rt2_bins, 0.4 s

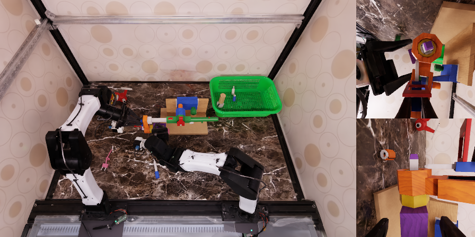R 323 81 137, 87 26 -43, 45 -3 89, 61. L 342 162 198, -5 -86 -52, 99 1 -12, 11. Camera -89 -15 912, 53 0 -85, 0 -100 0

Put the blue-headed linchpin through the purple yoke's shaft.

0 128 128 128 128 128 128 79 128 128 128 128 128 128 254
